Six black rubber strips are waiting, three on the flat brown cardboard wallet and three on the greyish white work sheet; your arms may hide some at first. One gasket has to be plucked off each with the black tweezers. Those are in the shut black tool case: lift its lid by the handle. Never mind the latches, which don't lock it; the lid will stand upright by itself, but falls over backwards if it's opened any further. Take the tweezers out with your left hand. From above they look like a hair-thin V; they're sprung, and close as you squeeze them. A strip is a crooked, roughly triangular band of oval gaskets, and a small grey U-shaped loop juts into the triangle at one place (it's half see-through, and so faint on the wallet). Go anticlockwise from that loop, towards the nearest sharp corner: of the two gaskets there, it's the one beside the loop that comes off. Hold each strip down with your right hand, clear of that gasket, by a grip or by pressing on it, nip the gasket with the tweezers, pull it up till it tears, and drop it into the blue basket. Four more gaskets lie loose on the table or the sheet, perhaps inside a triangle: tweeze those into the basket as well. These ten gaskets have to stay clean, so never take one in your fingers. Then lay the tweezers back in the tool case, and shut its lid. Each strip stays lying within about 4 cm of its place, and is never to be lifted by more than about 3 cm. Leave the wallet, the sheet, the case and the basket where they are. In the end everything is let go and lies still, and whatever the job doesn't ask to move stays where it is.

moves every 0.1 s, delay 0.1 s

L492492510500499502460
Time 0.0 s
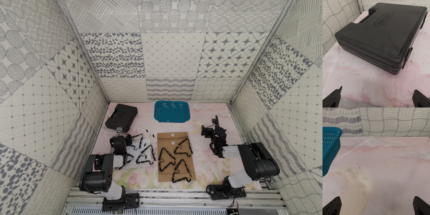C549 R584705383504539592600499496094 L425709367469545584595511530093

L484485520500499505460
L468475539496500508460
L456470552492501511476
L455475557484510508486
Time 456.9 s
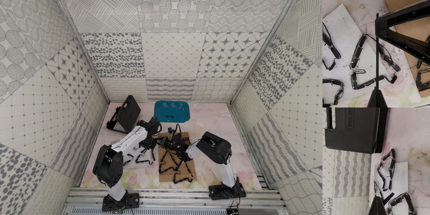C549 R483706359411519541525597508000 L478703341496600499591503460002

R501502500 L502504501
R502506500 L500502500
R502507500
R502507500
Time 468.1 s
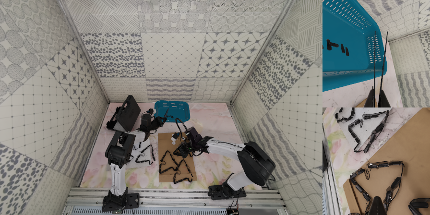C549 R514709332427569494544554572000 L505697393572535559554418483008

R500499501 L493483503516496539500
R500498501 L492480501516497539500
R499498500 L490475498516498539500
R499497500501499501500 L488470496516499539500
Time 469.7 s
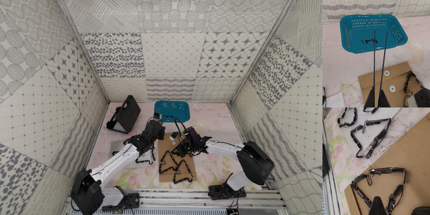C549 R511707335425566497544553572000 L497676355529565570595484475008

R490491523505507501500 L483550431474486510500
R490492521504506501500 L478548429476487516500
R485497517503505500500 L473537426480490519500
R481501514502504499500 L469529424483493519500
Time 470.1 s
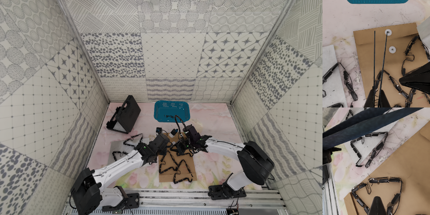C549 R509704339424565503546551572000 L496692333517585550598490484008

R475513503498501497500 L472523423485495514500
R471523495495498495500 L477519424486497508500
R473529490494497494500 L486515438488496500500
R477530489495497494500 L494513451488494495500
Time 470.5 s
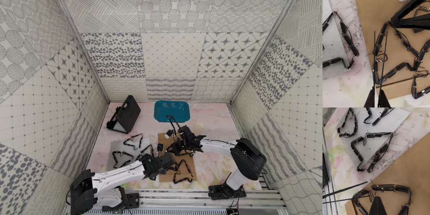C549 R501710335426567496545554571000 L493700309510593536598497481008

R484524493496499495500 L498515468490493496500
R487519498498500495500 L500517478491494499500
R491510504500501497500 L499512488494496501500
R493506506 L498507494497497501500
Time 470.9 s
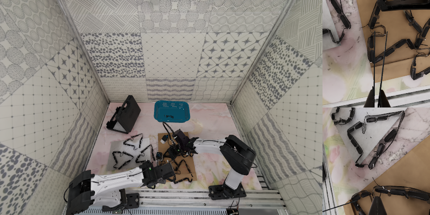C549 R498716331430570489545556570000 L494706301511596527599493486008

R495503507 L497501497
R495504507 L496499498
R495504507 L496499498
R495504507 L495499498
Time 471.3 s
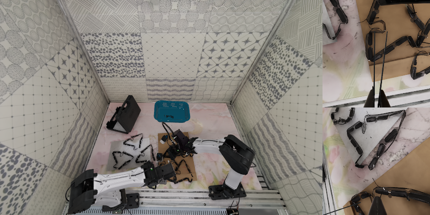C549 R497716331430570490545556570000 L494706301511596526599492488008

R496503506 L495499499
R498502503 L495499500
R499501502 L496498500
L497498501
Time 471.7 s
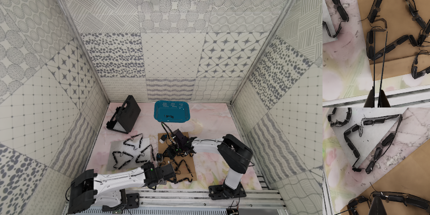C549 R497717333430571491547554570000 L493707300510596525599493488008

L498498501
L499498502
hold
hold
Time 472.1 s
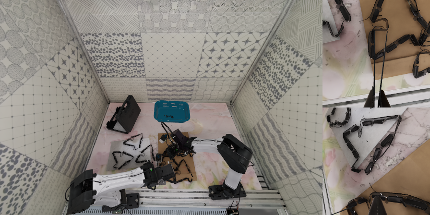C549 R496717333430571492547554570000 L493706300509596526599493488008

hold
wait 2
R502507498498500498500 L499503500499500501500
R503515496497500497500 L498506499499500503500
R504520495496500496500 L496508498498500504500
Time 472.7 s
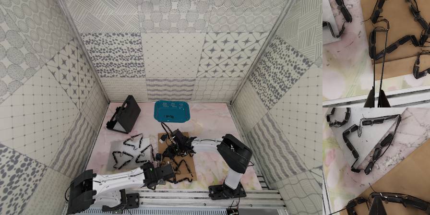C549 R497719333431572491548554569000 L493706301509596526599494488008

R505521494495500495500 L495510498498499505500
R505517494496500496500 L494511498498499506500
R505514494497499496500 L494511498498499506500
R504509495498499498500 L495509498498500504500
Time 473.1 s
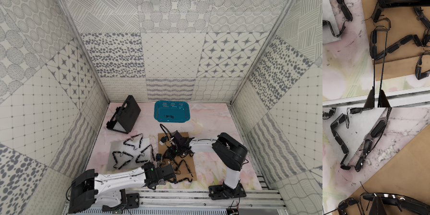C549 R497725332434574488550555567000 L492708300507596525599496489008

R504506496 L496507498498500503500
R503504496 L497506498499500503500
R503504496 L497506499
R503504496 L497506499
R503504496 L497505499
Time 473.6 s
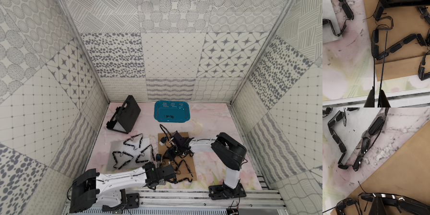C549 R498725332434575488550555567000 L492709300505597525599497489008

R503504497 L498503499
R503504497
R503504496
R503503497
R503503497
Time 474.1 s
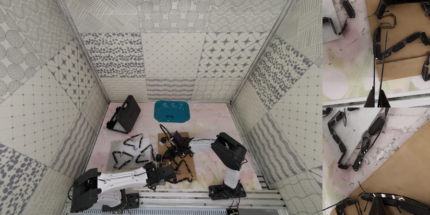C549 R497725332434574488550555567000 L491709300504597525599499489008

R503503497
R503503497
R504504497 L500503500499500502500
R504505496498500498500 L499506499499501503500
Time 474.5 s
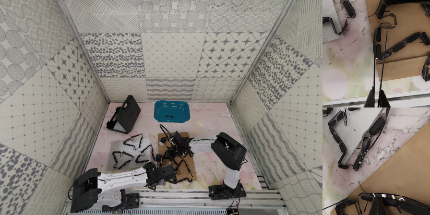C549 R497725331434574488549555568000 L491710300503597524599499489008

R504505497498500498500 L499507499499501504500
R504506497498501497500 L499506499499502503500
R504506497498501497500 L500503500
R504506497498501497500
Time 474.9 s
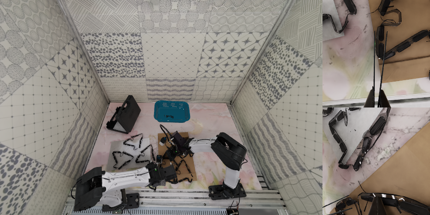C549 R497725331434574488549555568000 L491712300499597523599503489008

R504506497498501497500
R504506497498501497500
R504506497498501497500
R504506497498501497500
R504506497498501497500
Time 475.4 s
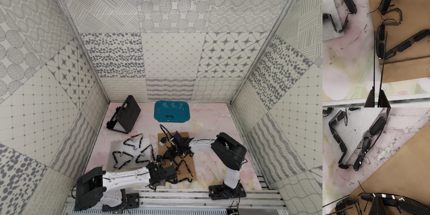C549 R497725331434574488549555568000 L491712300499597523599504488008

R504506497498500497500
R504505497498500497500
R504505497
R503505498
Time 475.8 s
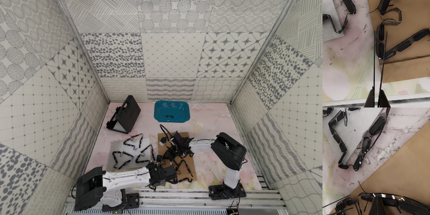C549 R497725331434574488549555567000 L491712300499597523599504487008

R503505498
R503505498
R503505498
R503505498
R503505498
R503505498
R503505498
R503505498
R502502499499500499500 L500501500500501500500
R500500500500500500500 L500501500500502501500
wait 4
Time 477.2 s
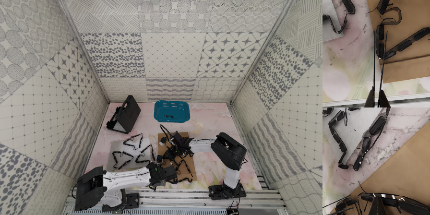C549 R497725331434574488549555567000 L491712300499597523599505486008

hold
L500501500
L500501500499501501500
hold
hold
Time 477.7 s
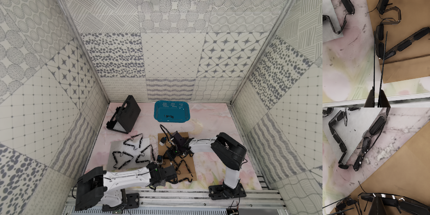C549 R497725331434574488549555567000 L491713300498597523599505484008

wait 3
L501500499
L500501499500501501500
hold
hold
